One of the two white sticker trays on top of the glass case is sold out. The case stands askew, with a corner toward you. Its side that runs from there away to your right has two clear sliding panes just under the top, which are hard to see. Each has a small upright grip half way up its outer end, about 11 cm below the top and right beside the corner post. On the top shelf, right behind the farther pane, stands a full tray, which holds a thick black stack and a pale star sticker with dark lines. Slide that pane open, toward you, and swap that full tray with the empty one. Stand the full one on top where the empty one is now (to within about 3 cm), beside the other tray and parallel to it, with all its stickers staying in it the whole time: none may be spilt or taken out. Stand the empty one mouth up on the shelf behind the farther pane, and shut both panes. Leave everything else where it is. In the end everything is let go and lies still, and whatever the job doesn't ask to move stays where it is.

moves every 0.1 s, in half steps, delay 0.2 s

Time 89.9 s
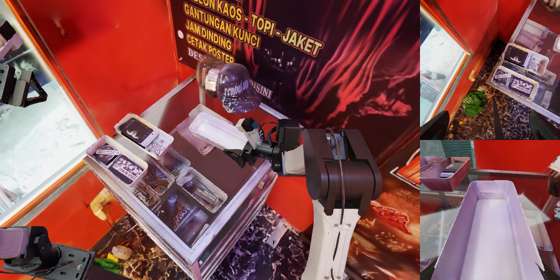C557 R519673363418532547549501587084 L405599344510588547598499480092

R515448488
R513450490506498499490
R509460489506498501490
R505470489508496501490
R505472489508496501490
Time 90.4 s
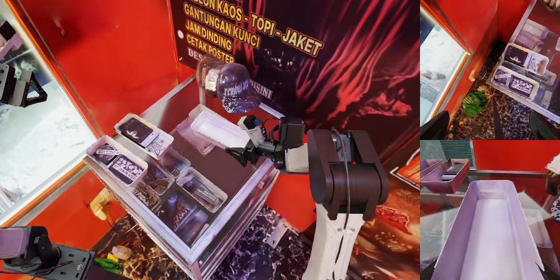C557 R520670362418534546550504586084 L405599344510588547598499480092

R505472489506496501490
R505472489506496501490
R503478490506498499490
R501490490
R499500492
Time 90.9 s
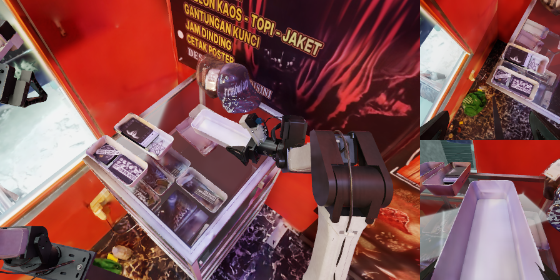C557 R521666362418532546549500587084 L405599344510588547598499480092

R500504496
hold
hold
R518498486498506500490
R539496473498512500490
R577490456498524500490
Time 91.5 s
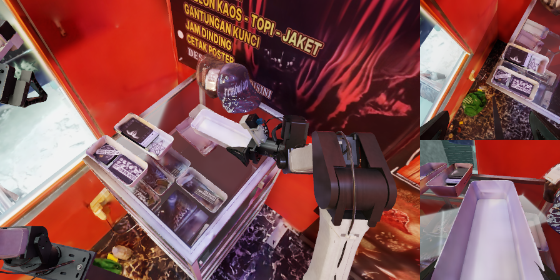C557 R522667359418533547550502587084 L405599344510588547598499480092

R600484446500534498490
R619482435500540498490
R625482432498544498490
R628488430496542498490
R630490430498538498490
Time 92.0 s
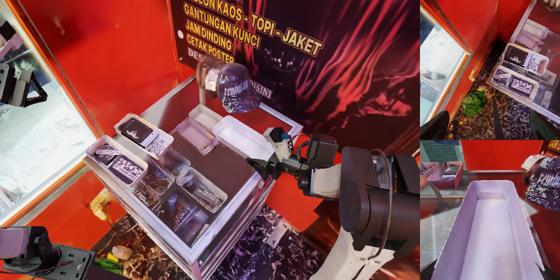C557 R545663344432534565570503572084 L405599344510588547598499480092

R628498428500530496490
R624500426502520496490
R622502429505508495490
R623498435513498490490
R618502463528490480490
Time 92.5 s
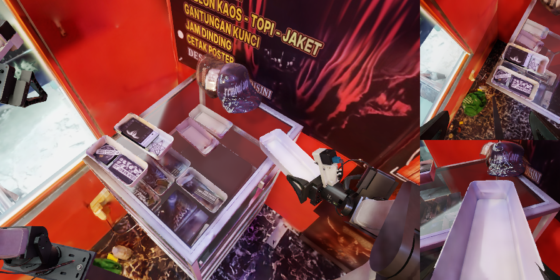C557 R572665325447540574584518551084 L405599344510588547598499480092

R608522481533486474490
R574568495529486476490
R551600506523488477490
R526630517516490486490
R513644527509492493490
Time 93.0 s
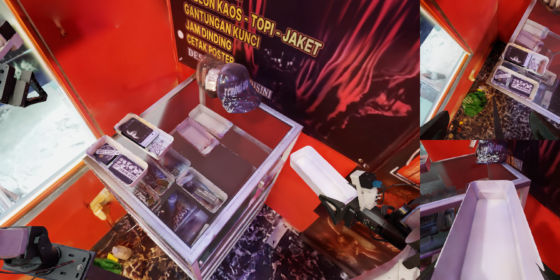C557 R589676320447536577583505555084 L405599344510588547598499480092

R491644545504490500490
R469638562501486506490
R442620588495480511490
R427606597492480515490
R420596604488480518490
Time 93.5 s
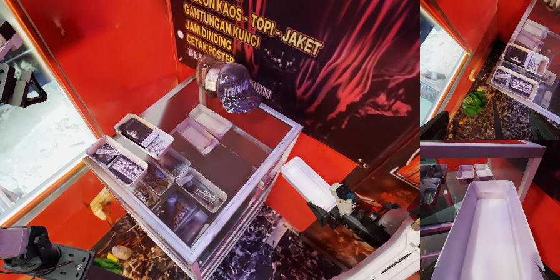C557 R587701329444536575578493562084 L405599344510588547598499480092

R420598604484480518490
R418594601482484516490
R417586599483486510490
R410570590483492510490
R410560586485498508490
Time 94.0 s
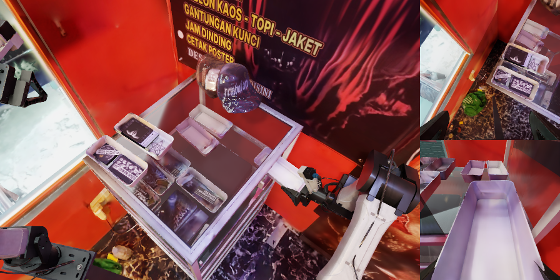C557 R569716355430534563565494576084 L405599344510588547598499480092

R406552576483504510490
R406550572479508511490
R419552560477508511490
R434552552481510508490
R500500500500500500490
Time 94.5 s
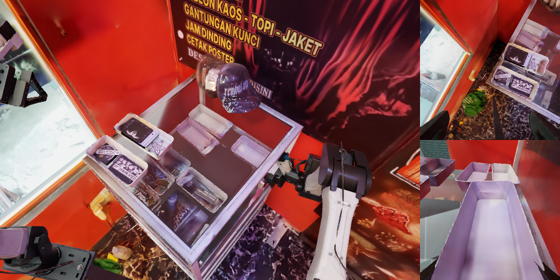C557 R552720368427534559562497579084 L405599344510588547598499480092

R500500500
R504500481
R504496502
R498494502
R498494502
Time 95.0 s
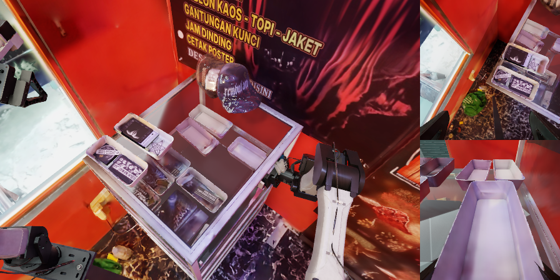C557 R552721368427534559563499578084 L405599344510588547598499480092

R498494502
R497494504
R498494504
R497506508500502500490
R494516513496506502490
R487522522494506503490
R477530527490506503490
R471536530490504501490
R469538528492504501490
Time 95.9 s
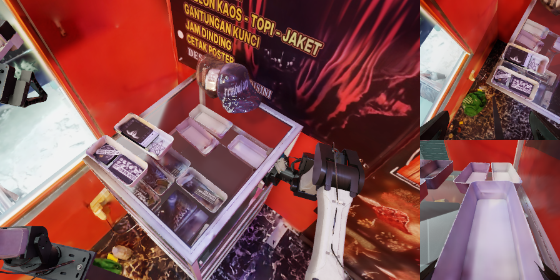C557 R551720370428533560564498577084 L405599344510588547598499480092

R473540523492504501490
R476544517492504503490
R485542508494504501490
R490540501492504501490
R493542495492504501490
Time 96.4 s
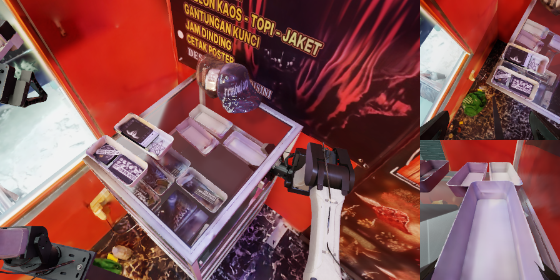C557 R547722375428533560563498577084 L405599344510588547598499480092

R493542495492504501490
R493542495492504501514
R493542495492504501509
R493536491492502501506
R495524493494502501500
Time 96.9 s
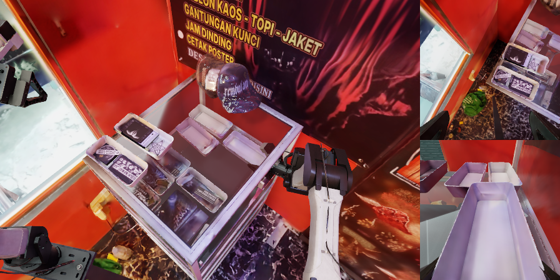C557 R547724376428534561564499577091 L405599344510588547598499480092

R500510498
hold
hold
hold
hold
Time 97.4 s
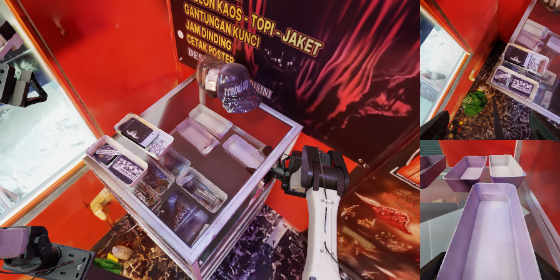C557 R546727375428535561565501576091 L405599344510588547598499480092

hold
R518500484
R538498467
R560494444
R580490426
R591470420504496500500
R596444428514492498500
R570432431518492498460
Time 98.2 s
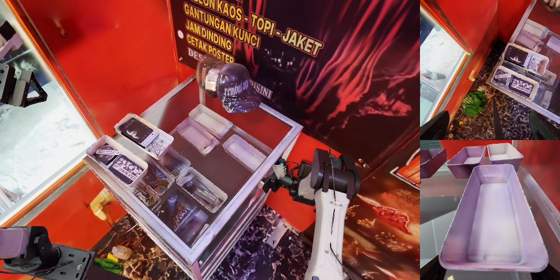C557 R557731363429538559566508574091 L405599344510588547598499480092

R539424437526488497460
R481410428526482501460
R440402419527478505460
R420394407525478509460
R409394400522476513479
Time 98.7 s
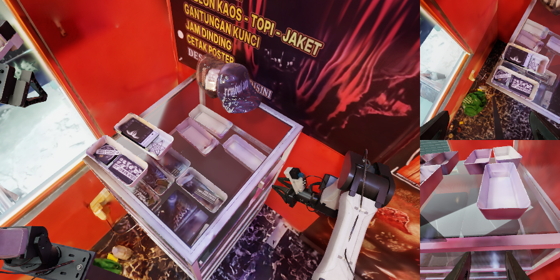C557 R561721344426533558563505577011 L405599344510588547598499480092

R415404416520478514500
R427414432520482512500
R441432475513488510500
R447446509505492511500
R481462539495502513500
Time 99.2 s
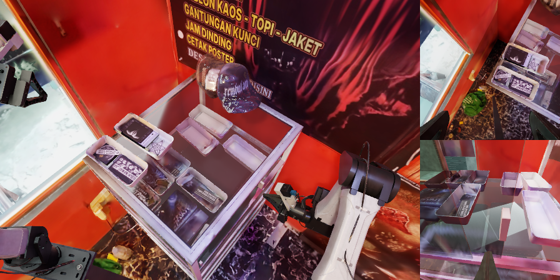C557 R547709331419524554555496583000 L405599344510588547598499480092

R512478545484510514500
R553488570485520510500
R578490591491524507500
R596492607494528503500
R601492615496530500500
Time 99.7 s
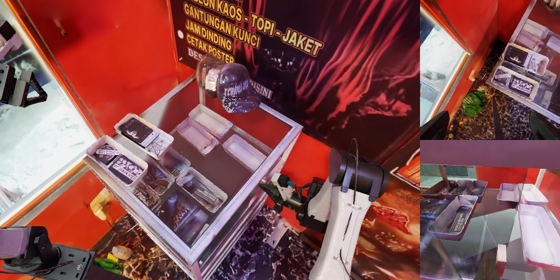C557 R550705345421520558559499581000 L405599344510588547598499480092

R598492613496532500500
R598494611494532503500
R591496600492530503500
R584496591494528503500
R567496574494520501500
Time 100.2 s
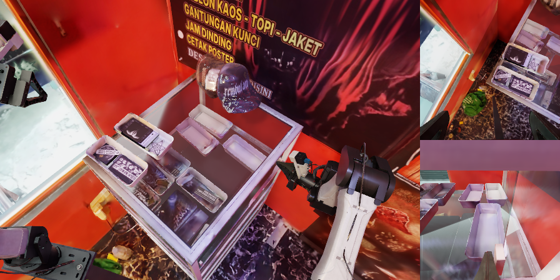C557 R569705366432519570572499570000 L405599344510588547598499480092

R556498560494514501500
R546498549496510498500
R541498541500508498500
R527498527
R518498518
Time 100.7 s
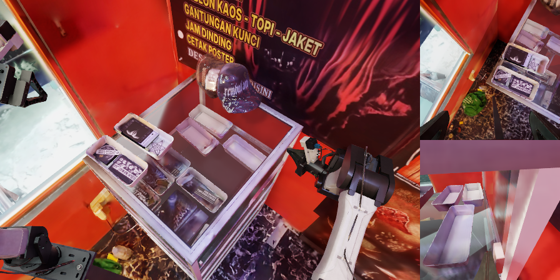C557 R577705376435520573575502566000 L405599344510588547598499480092

R520498518498508496500
R520498518498508496500
R520498498500510496518
R520498479499510494518
R527496454499512494540
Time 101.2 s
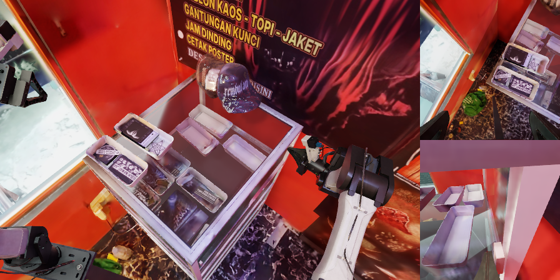C557 R576705375433519571573503568004 L405599344510588547598499480092

R533490438499512492540
R543472424503508494540
R550448427511506491540
R537440443513500490527
R521448455511496493510
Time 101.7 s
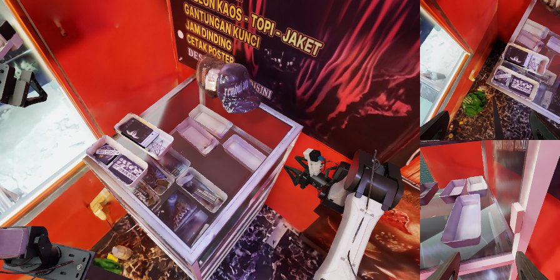C557 R580709362438523575578507563082 L405599344510588547598499480092

R509456473511494493500
R504460485511494495500
R501462494509496495500
R502464496508496497500
R503464496508496497500
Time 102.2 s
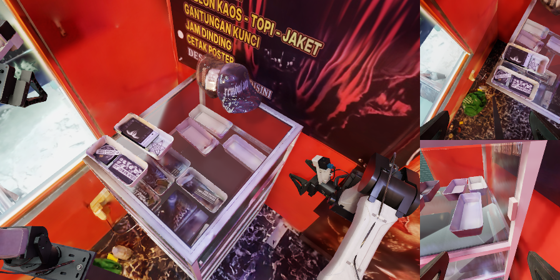C557 R583707357438522575578504563091 L405599344510588547598499480092

R504462498508496497500
R504468500506498497500
R504480500
R502494496
R500502496
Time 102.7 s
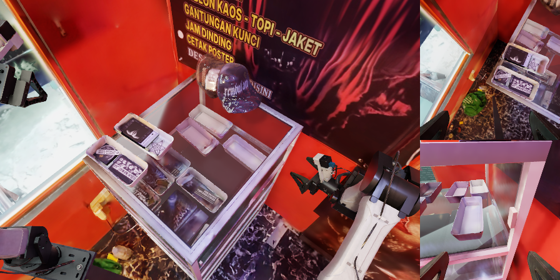C557 R583702357437521575577500564091 L405599344510588547598499480092

hold
hold
hold
hold
hold
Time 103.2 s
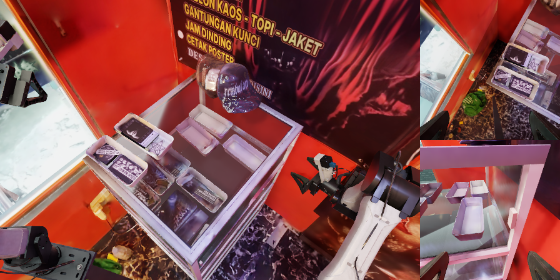C557 R583702356437521575577501564091 L405599344510588547598499480092

hold
hold
hold
hold
hold
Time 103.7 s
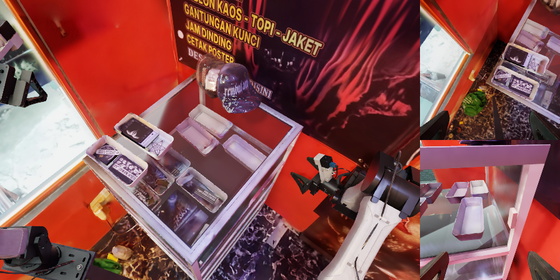C557 R583702356437521575577501564091 L405599344510588547598499480092

hold
hold
hold
hold
hold
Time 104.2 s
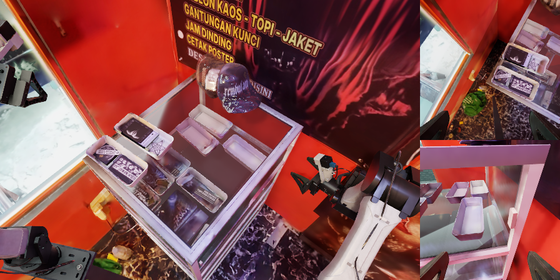C557 R583702356437521575577501564091 L405599344510588547598499480092

done
